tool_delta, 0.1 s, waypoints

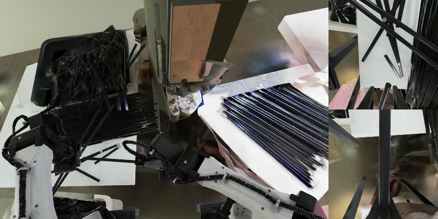R -7 691 127, -30 94 15, 7 -14 99, 9. L -311 664 136, 2 100 3, -15 -3 99, 27. Camera 798, 0 89 46, 100 0 0

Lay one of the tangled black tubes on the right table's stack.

R442501481501499500491 L504507508499496485497
